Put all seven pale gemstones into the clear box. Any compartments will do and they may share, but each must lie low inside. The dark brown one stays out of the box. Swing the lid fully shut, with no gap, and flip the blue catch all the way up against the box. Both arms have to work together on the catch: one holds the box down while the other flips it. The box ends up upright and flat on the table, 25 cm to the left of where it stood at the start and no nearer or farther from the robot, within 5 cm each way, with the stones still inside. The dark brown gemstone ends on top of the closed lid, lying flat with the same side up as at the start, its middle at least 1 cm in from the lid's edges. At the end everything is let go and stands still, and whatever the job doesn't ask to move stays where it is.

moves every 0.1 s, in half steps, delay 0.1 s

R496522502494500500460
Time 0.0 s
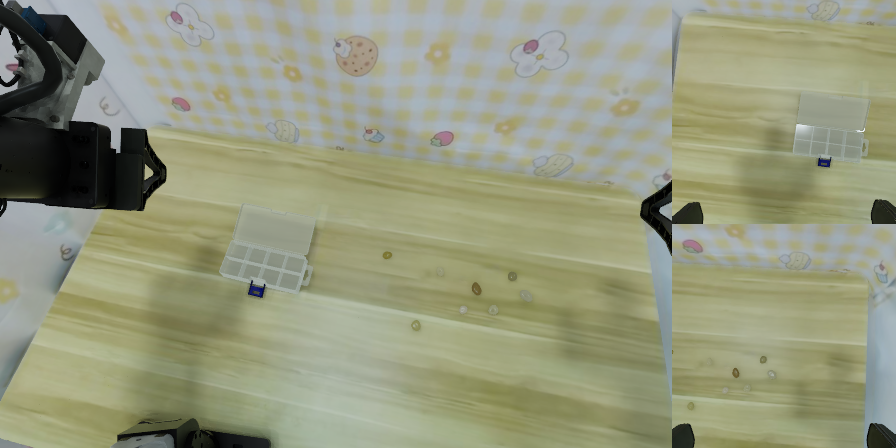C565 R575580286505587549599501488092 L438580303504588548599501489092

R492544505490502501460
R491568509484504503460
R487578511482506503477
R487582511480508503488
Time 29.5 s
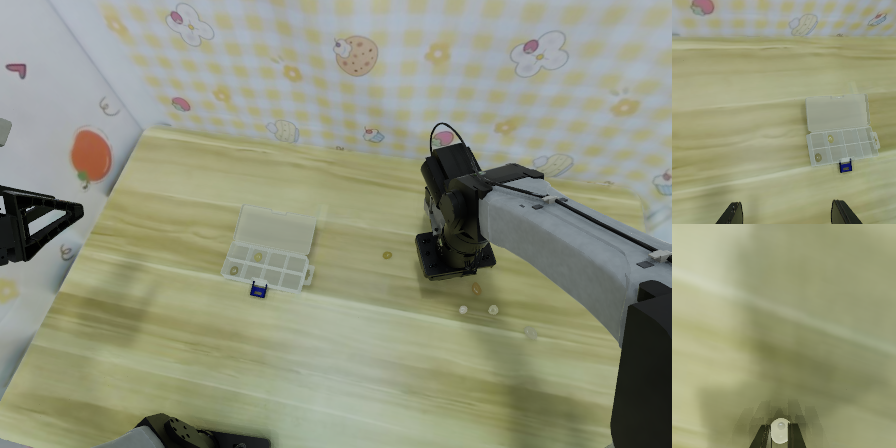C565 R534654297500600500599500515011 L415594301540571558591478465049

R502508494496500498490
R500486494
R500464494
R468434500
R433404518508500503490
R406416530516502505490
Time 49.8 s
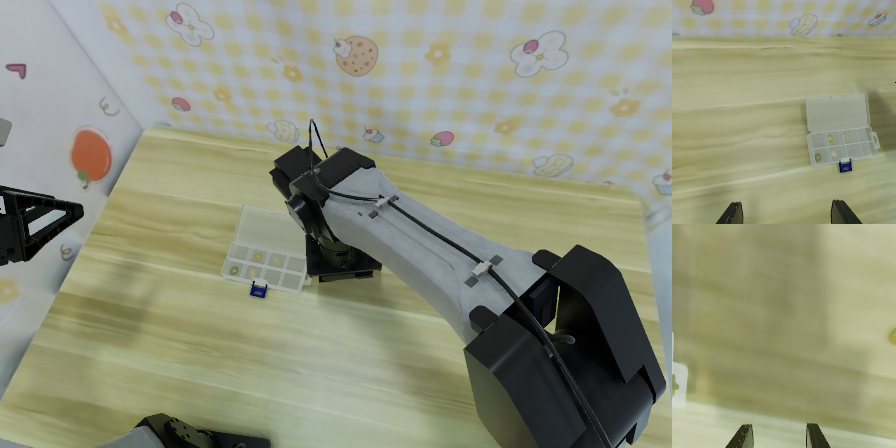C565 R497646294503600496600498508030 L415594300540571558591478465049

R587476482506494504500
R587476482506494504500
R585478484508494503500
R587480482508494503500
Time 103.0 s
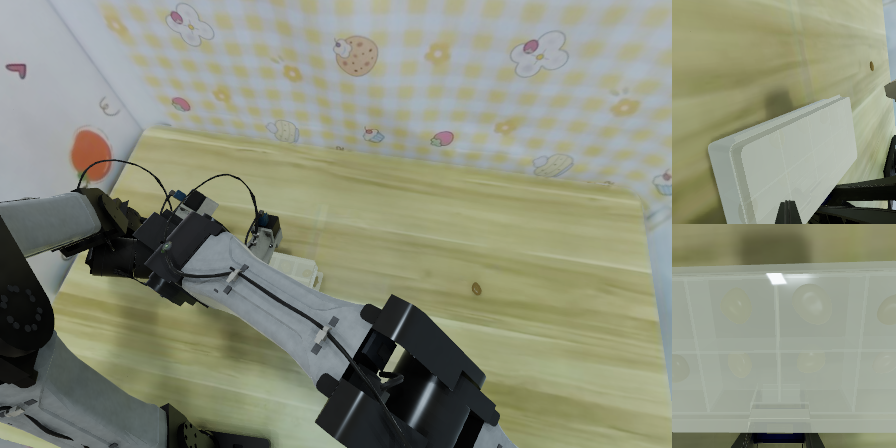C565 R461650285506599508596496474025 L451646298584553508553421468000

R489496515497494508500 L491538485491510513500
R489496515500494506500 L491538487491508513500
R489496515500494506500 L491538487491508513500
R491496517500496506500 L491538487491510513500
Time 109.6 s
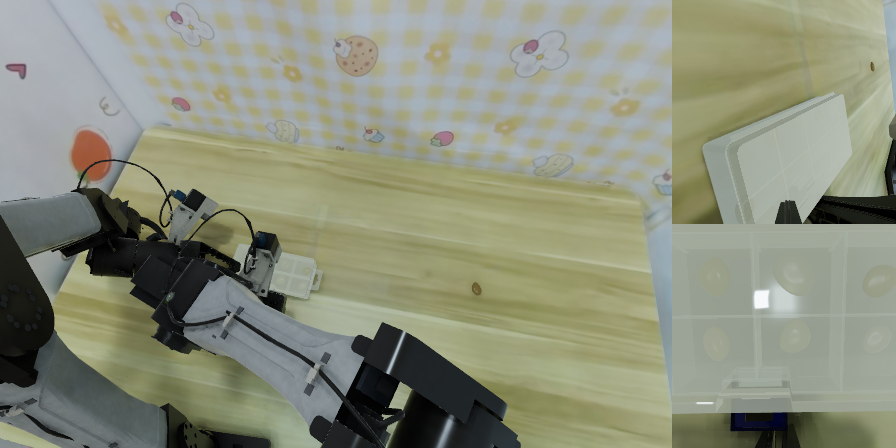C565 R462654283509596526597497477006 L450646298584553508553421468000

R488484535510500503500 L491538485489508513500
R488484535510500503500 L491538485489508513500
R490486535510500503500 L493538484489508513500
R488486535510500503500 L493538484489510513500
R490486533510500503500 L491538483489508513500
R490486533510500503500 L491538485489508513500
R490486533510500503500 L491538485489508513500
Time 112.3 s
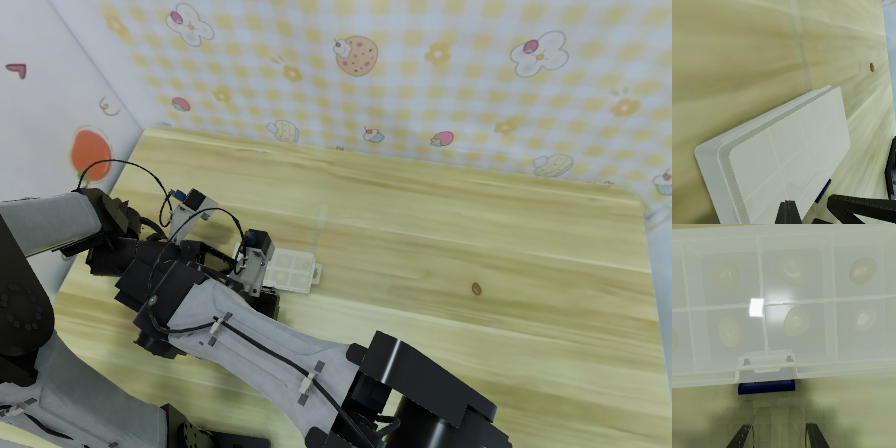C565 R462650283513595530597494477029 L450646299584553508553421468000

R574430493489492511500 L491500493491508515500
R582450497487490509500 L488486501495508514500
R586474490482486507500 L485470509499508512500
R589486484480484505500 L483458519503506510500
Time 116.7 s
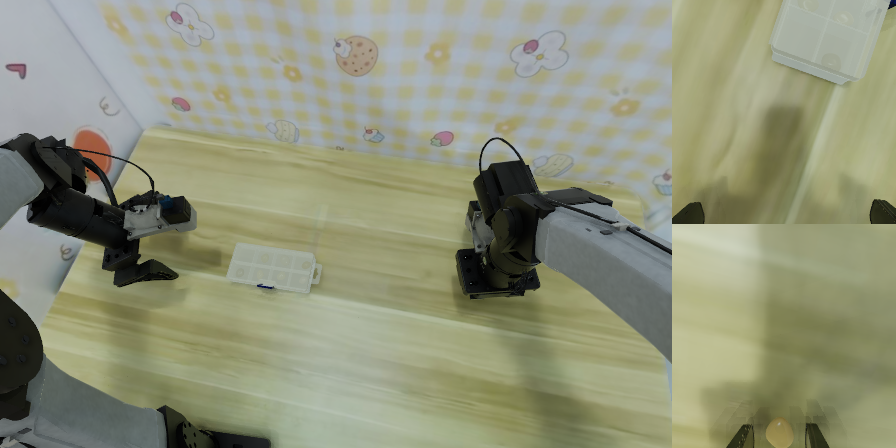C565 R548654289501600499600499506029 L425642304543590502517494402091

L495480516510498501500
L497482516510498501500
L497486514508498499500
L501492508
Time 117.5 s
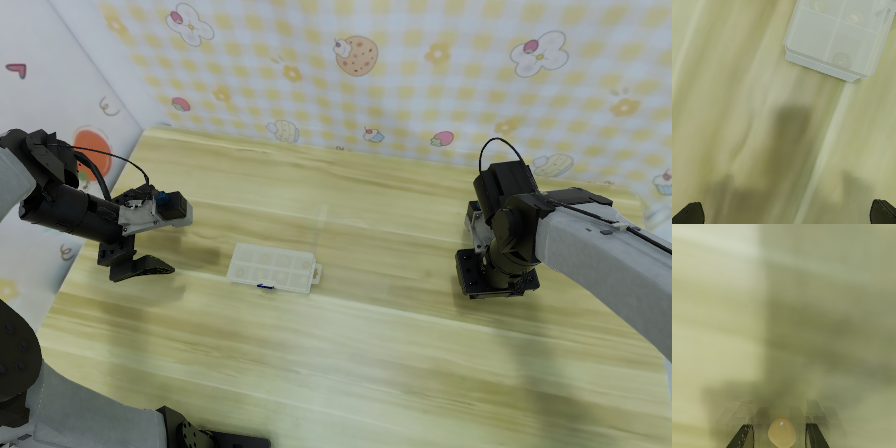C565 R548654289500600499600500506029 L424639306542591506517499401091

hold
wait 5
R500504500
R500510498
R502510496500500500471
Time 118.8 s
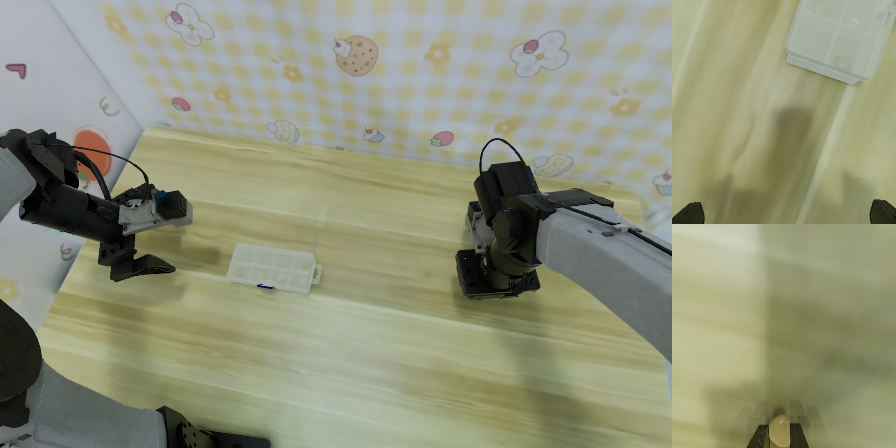C565 R548653289500600499600500506013 L424639306542590506517499401091

R500486496
R500464496
R474428504
R445400520
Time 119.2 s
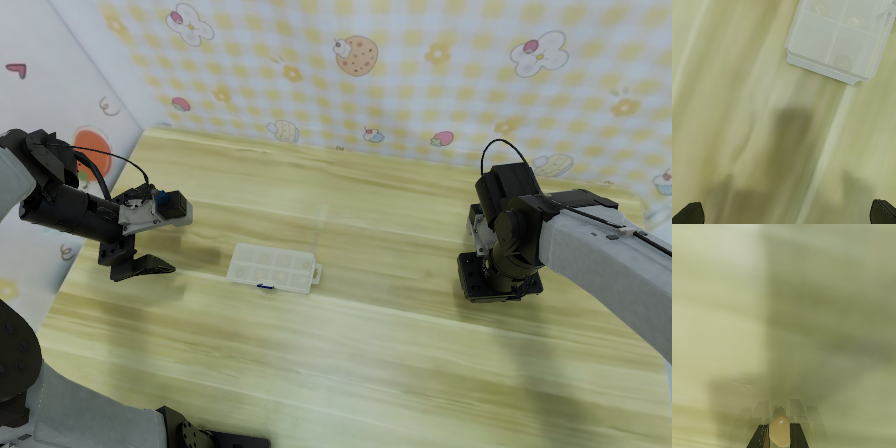C565 R548651287501600496600500506013 L424639306542590506517499401091

R420420535510502501490
R408454532510504501490
R407484520504508500490
R435498510498510500490
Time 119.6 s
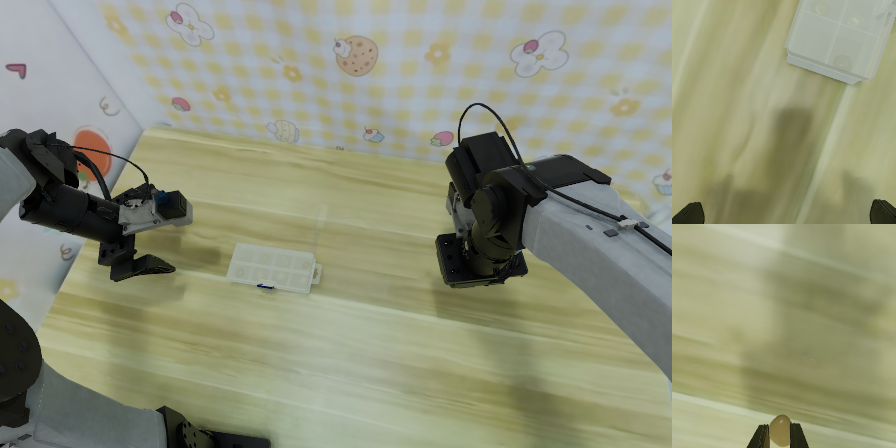C565 R536639290500600501600500510013 L424639306542590506517499401091

R435506510496510498490
R427508511494510498490
R409508516496508498490
R431508511496508498490
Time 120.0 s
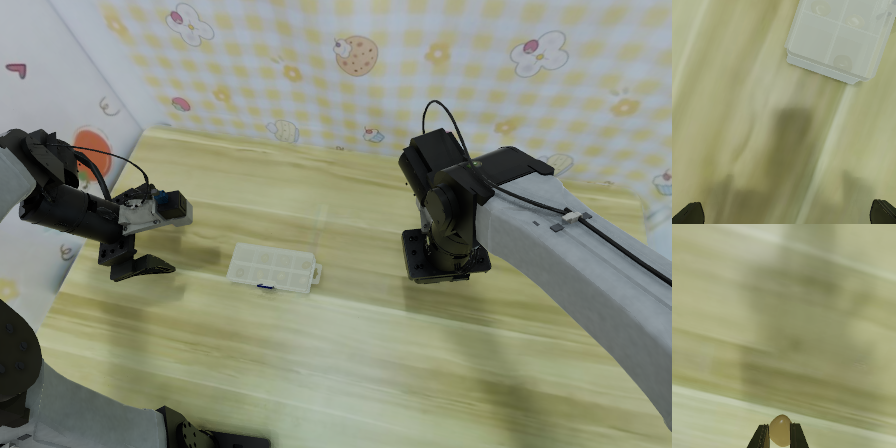C565 R525638292500600501600500509013 L424639306542590506517499401091

R431508511496508498490
R425508511496508498490
R409510514498508498490
R430512507496508498490
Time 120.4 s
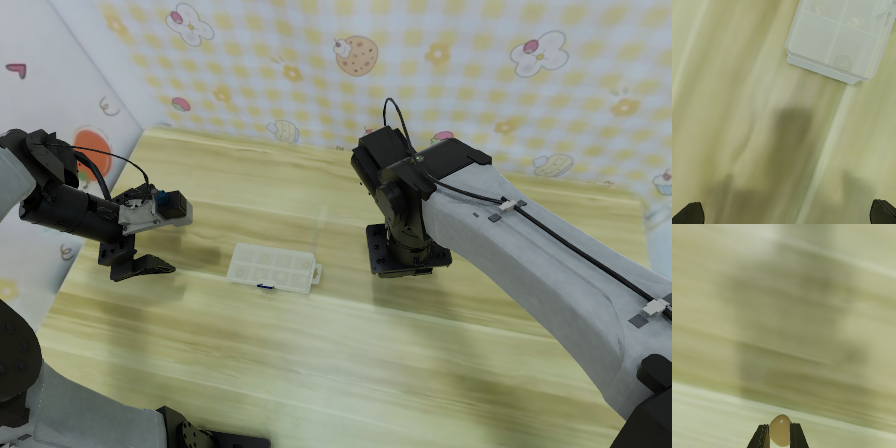C565 R513638294500600501600500509013 L424639306542590506517499401091

R430512509496508498490
R424510509496508498490
R407512512498506498490
R426514505498506498490
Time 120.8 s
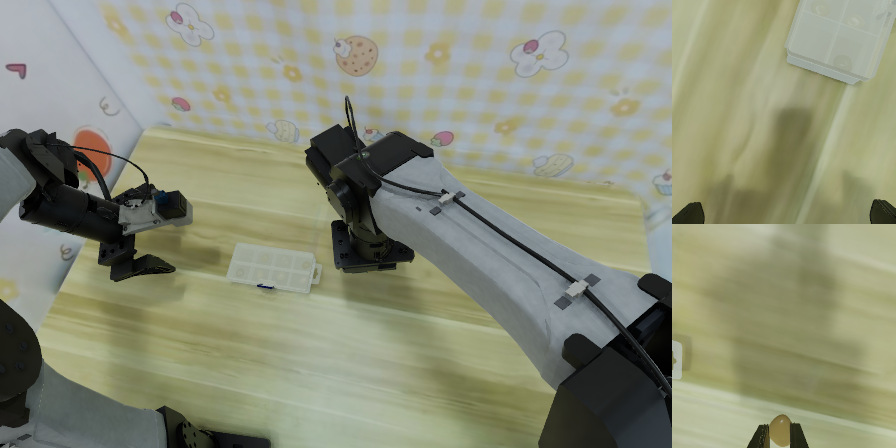C565 R502638296499600501600500509013 L424639306542590506517499401091

R428514507498508498490
R424514507496508496490
R409514512496506498490
R428518505496504496490
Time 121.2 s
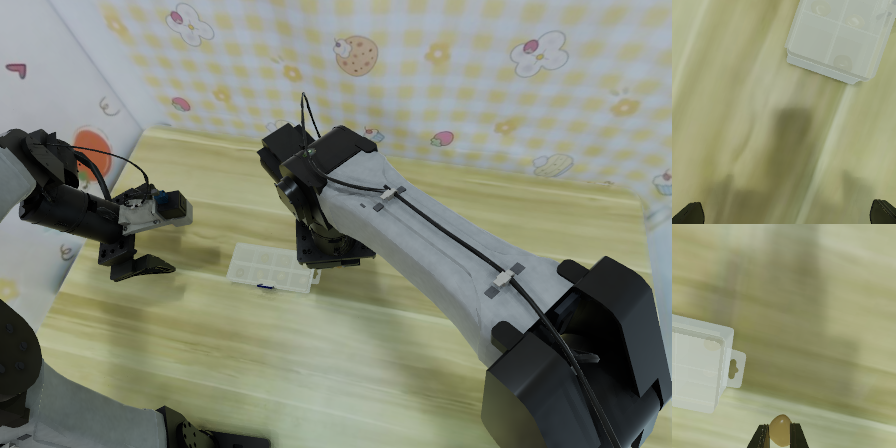C565 R490637297499600501600501508013 L424639306542590506517499401091

R430522505498506498490
R434524504498506496490
R430526505498506498490
R440528500496506496490
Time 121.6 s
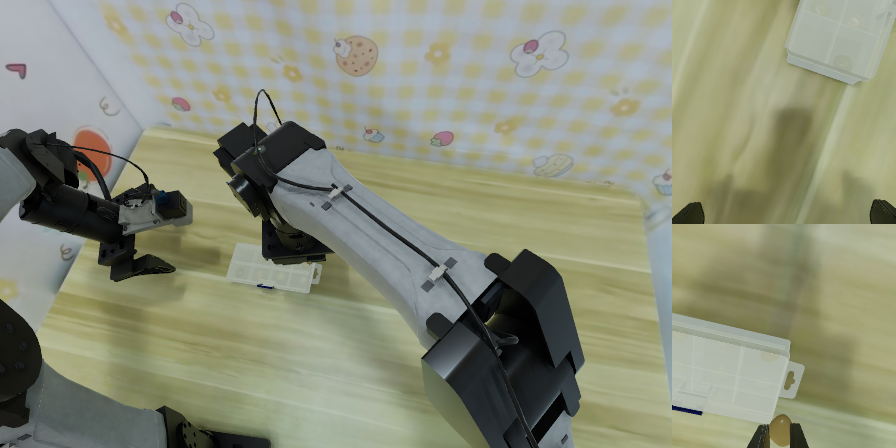C565 R479638299499600501600501508013 L424639306542590506517499401091

R450526501496506496490
R466524500498506496490
R476532498
R482536495
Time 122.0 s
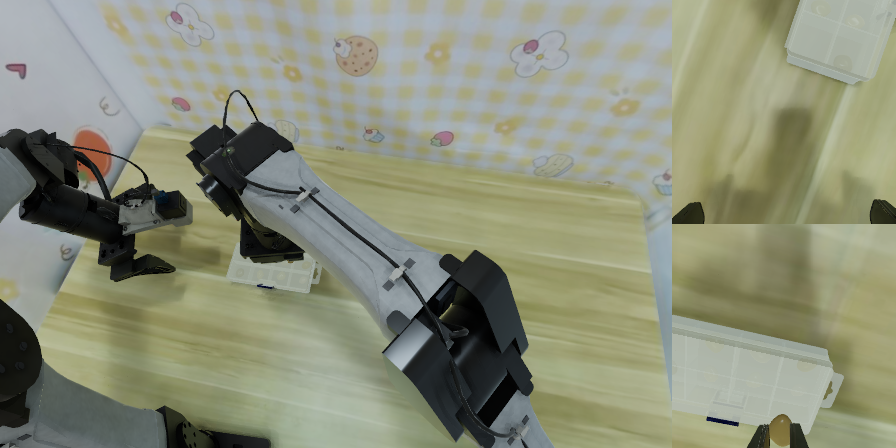C565 R473639300499600501600501507013 L424639306542590506517499401091

R484540495496502496490
R484544495
R482542497
R482544495
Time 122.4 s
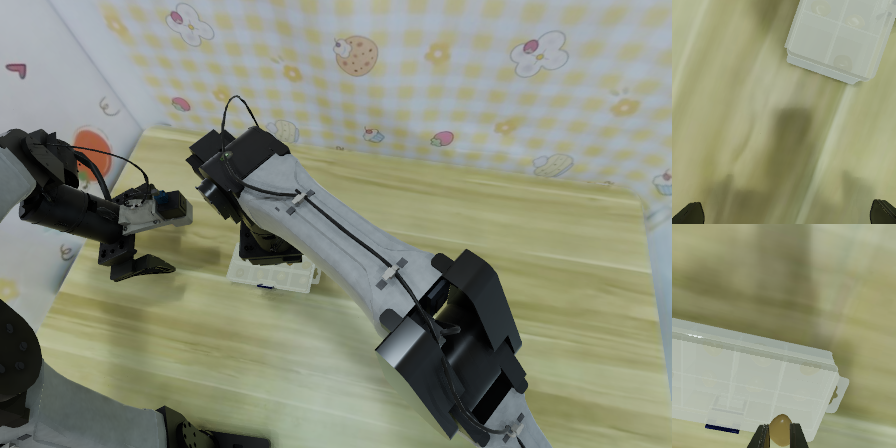C565 R472641300500600500600500507012 L424639306542590506517499401091

R484546493
R486540493
R489538491496502494490
R491536491496502494490
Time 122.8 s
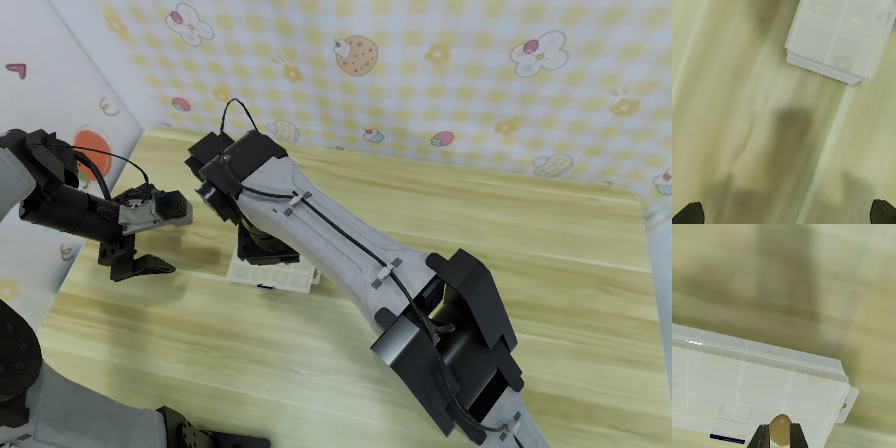C565 R471642300499600501600501507012 L424639306542590506517499401091

R491536491496502494490
R491534491496502494490
R491534491496502494490
R491528493
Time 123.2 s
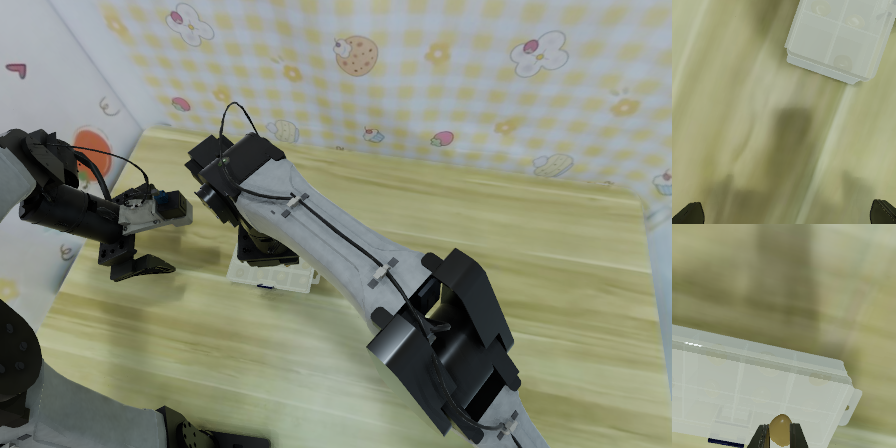C565 R471644299500600500600500507012 L424639306542590506517499401091

R494512498
R496500502
R496500504
hold
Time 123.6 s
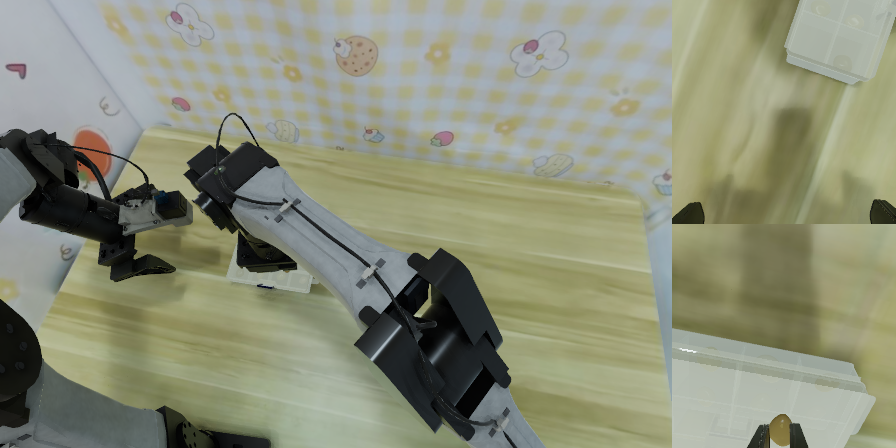C565 R470646298502600499600498506012 L424639306542590506517499401091

hold
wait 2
R502504500
R502506500
R502506500
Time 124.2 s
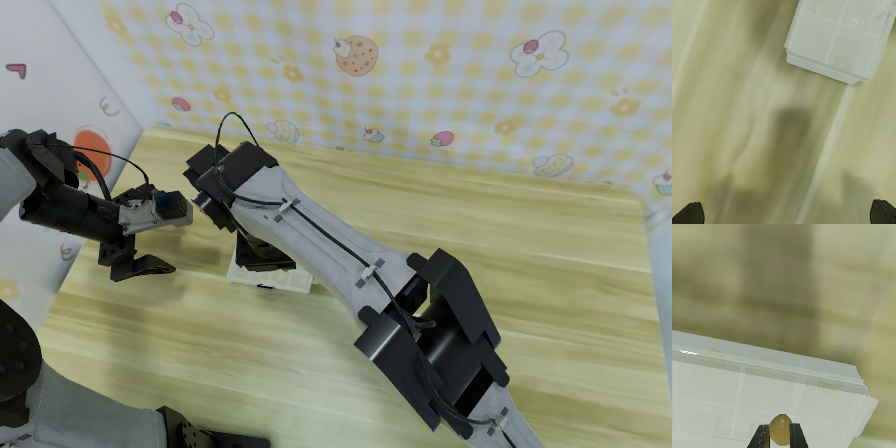C565 R469646299501600499600499506012 L424639306542590506517499401091

R504506498
R506506498498500498519
R506506498498500498519
R504506498500500498515
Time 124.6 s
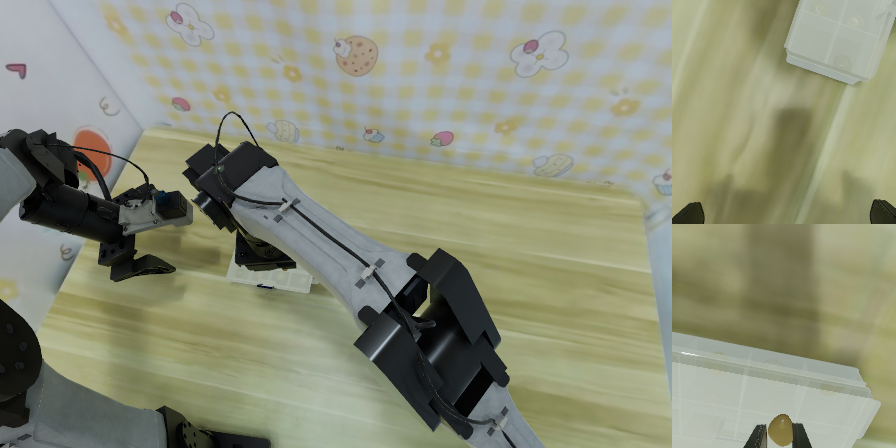C565 R469647299501600499600499506023 L424639306542590506517499401091

R504504498
R506504496
R506502496
R504478496
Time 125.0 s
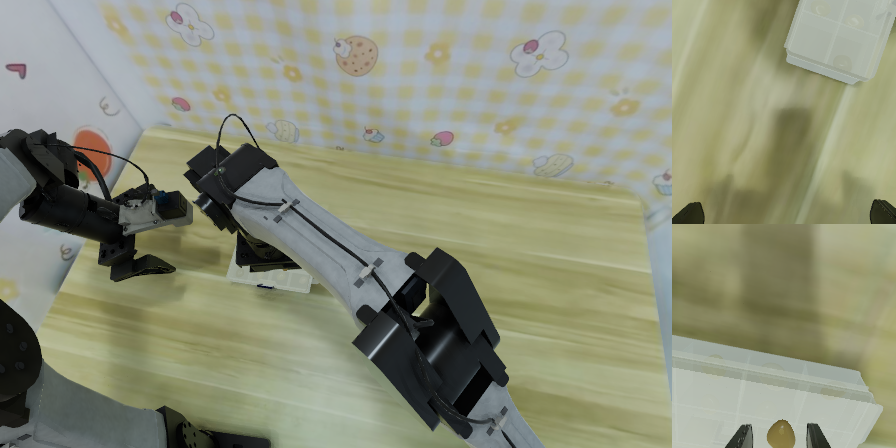C565 R469647299501600499600499506030 L424639306542590506517499401091

R506458496
R523440488 L512500497498504506500
R535430488504500506500 L524502496499508512500
R543426485504500506500 L524500496499508514500
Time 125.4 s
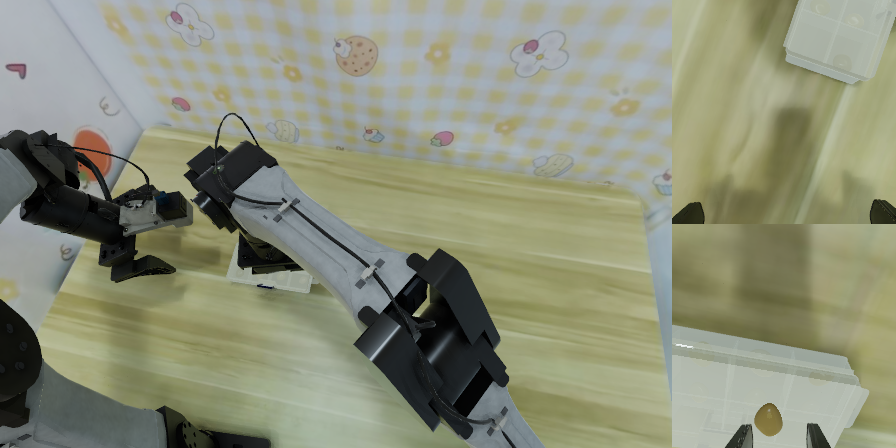C565 R472646297505600496600496506030 L424640306542591506517498401091

R551420483509500509500 L536494496501512520500
R563430482511500511500 L542490495504514526500
R577442477507498510500 L550492493502516528500
R581448475507498508500 L551494491502516530500
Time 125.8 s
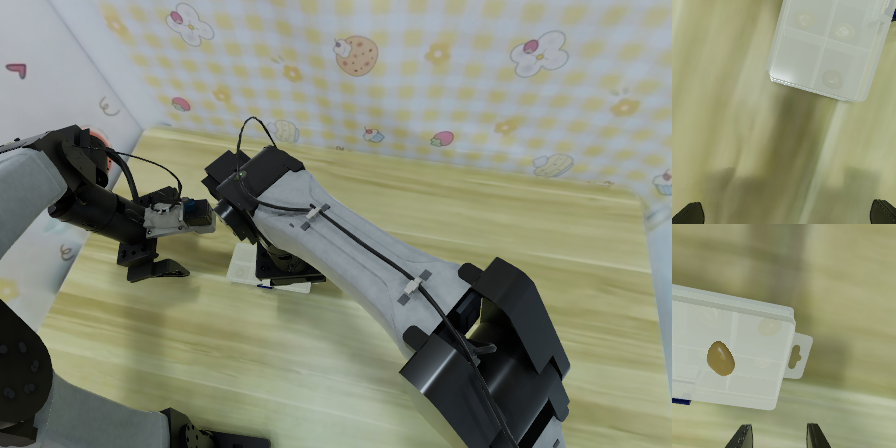C565 R481641291505600496600496505030 L431641305534594502509499400091

R579452475507496508500 L547496491500514532500
R578452473507496508500 L545496489500514532500
R567454478507496508500 L551496491502514536500
R553458484507496508500 L551498491503516538500
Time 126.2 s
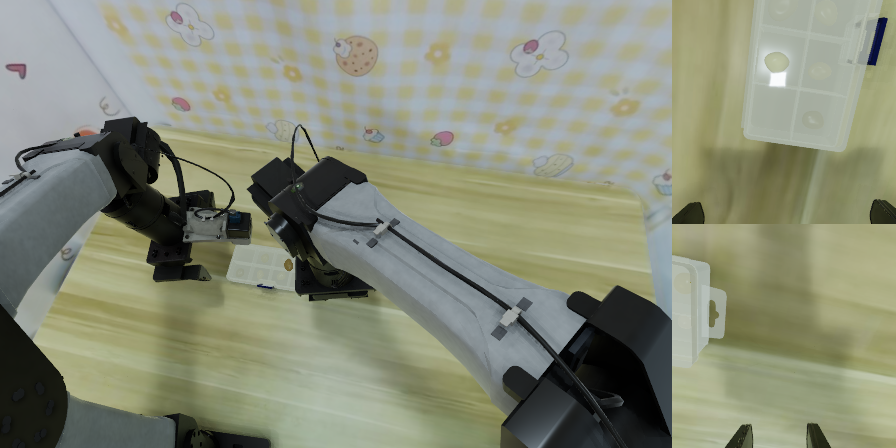C565 R495637285505600496600496504030 L441642303520598499498499400091

R536464492507496508500 L542496493502512534500
R520472499507496508500 L530496496504510532500
R508474505507496508500 L522494499506508530500
R505474508507496508500 L522494499506508528500
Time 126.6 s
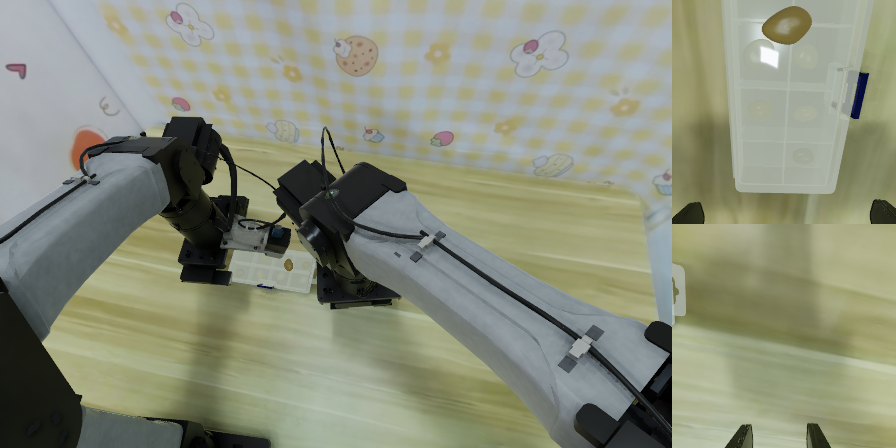C565 R500636282504600496600496505030 L450642301504600497488497401091

R503474508507498508500 L516494501506508524500
R503474508507498508500 L510498501505504518500
R503474508507498508500 L504504504505502512500
R500476506506498506500 L504510502503500508500
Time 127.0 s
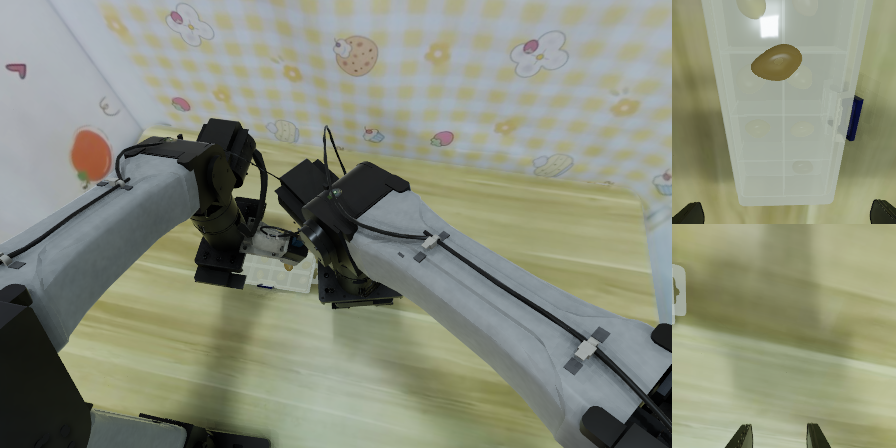C565 R501635282503600497600497505030 L453642301495600499484498401091

R500486502 L506512500501500508500
R498494500 L510516497500502506500
L508514499
L504512498
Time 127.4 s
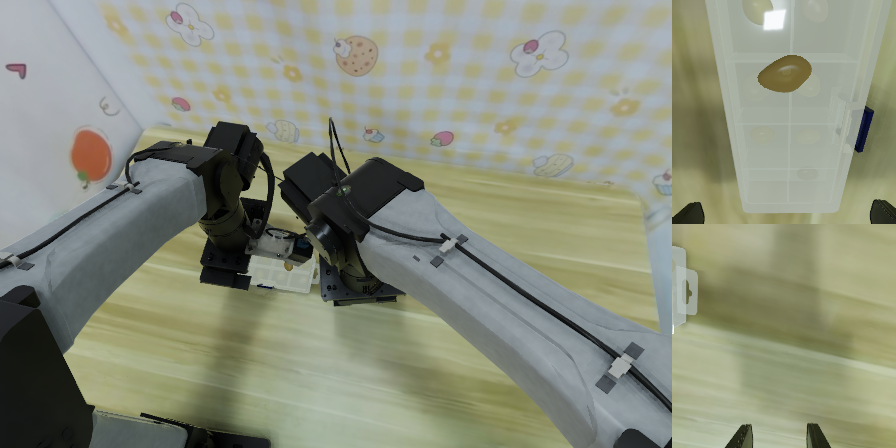C565 R501632283501600499600499506030 L454644301493600500484499401091

L502508500
L502506500
L502506498
L502506498
L500506500
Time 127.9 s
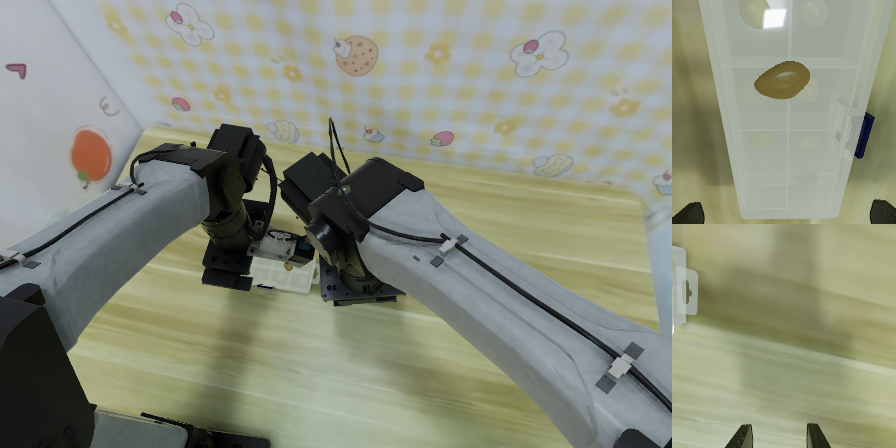C565 R501632283501600499600499506030 L454644301493600500484499401091

hold
hold
hold
hold
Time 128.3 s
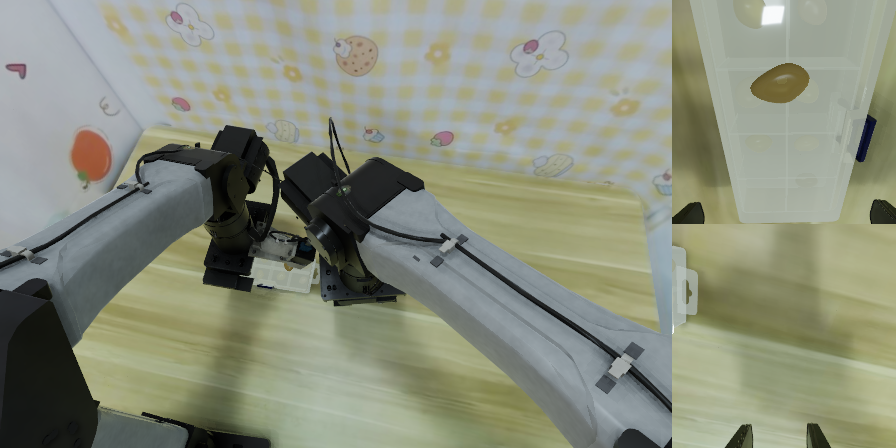C565 R501632283501600499600499506030 L454645301491600500484498401091

hold
L502508500
L502518500
L502530498
L500538496
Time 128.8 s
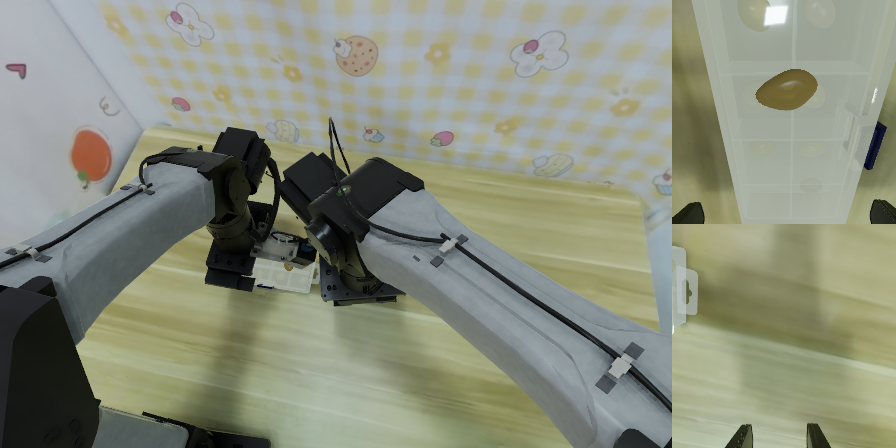C565 R501632283501600499600499506030 L454647301491600501483499401091

L500536496
L500530496
L500518496
L500508496
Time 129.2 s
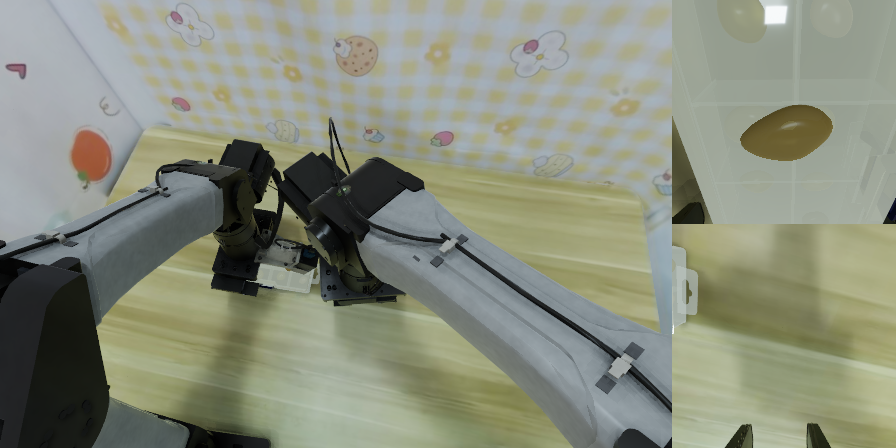C565 R501632283501600499600499506030 L454653301491600500483499401091

L500502498500498500494
L500500500500498500494
L500500500500500500488
L500500500500500500488
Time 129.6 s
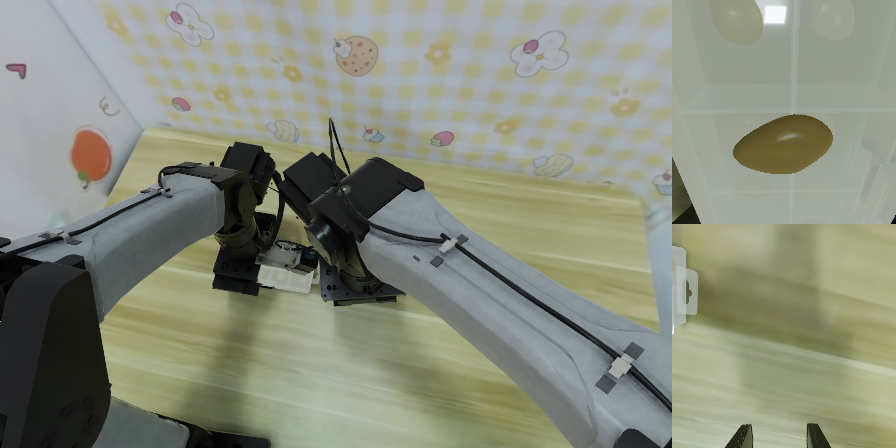C565 R501632283501600499600499506030 L454653301491600500484498401084

L500500500500500500488
L500500500500500500488
L500500500500500500488
L500500500500500500489
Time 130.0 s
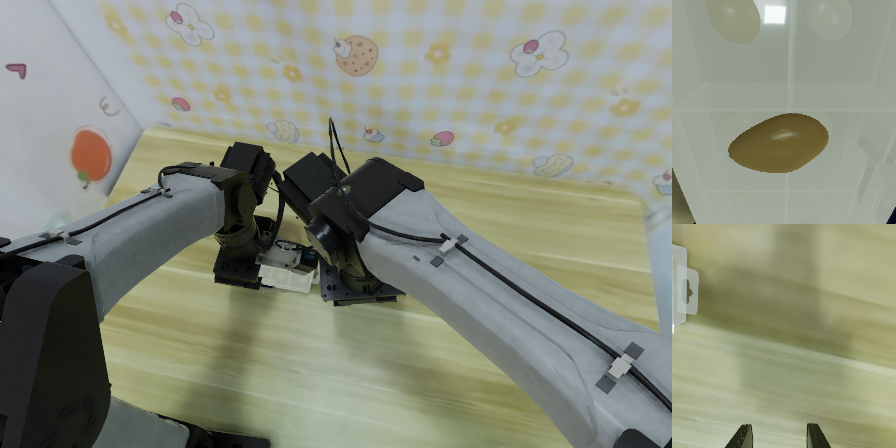C565 R501632283501600499600499506030 L454653301491600500484498401067

L500500500500500500490
L500500500500500500494
L500500500500500500494
L500484500500500500494
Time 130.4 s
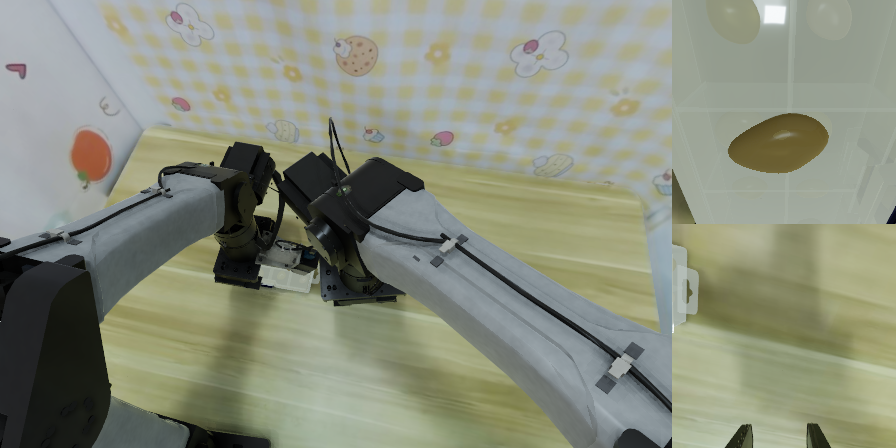C565 R501632283501600499600499506030 L454653301491600500484498401067

L500468500500500500504
L478450505502496500500
L457434517506492498500
L434438532512490497500
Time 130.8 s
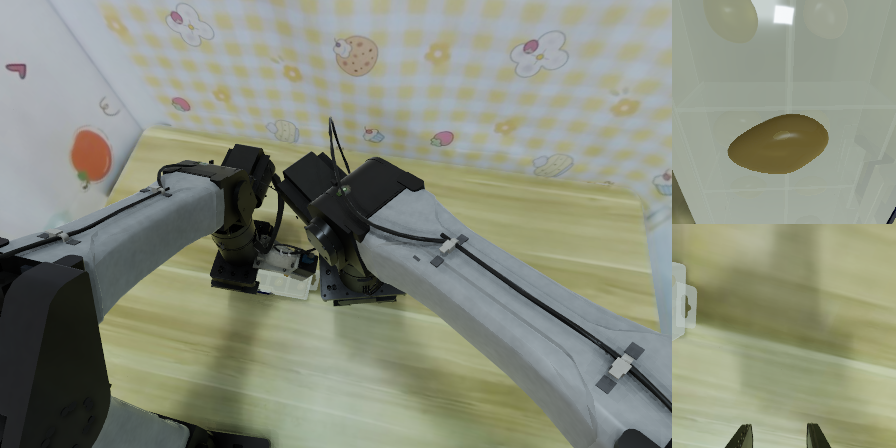C565 R501632283501600499600499506030 L453652297490599494485492401067

L416450538516488497500
L412464532514490497500
L412470526510492499500
L410470526512494499500
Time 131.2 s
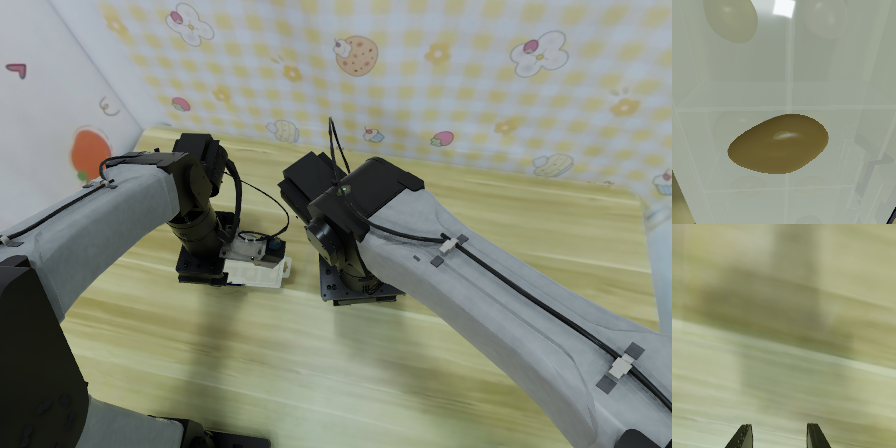C565 R501632283501600499600499506030 L440649299491599494495494400067

L410470528512494499500
L408470530512494499500
L406472530510494501500
L406478528508494501500
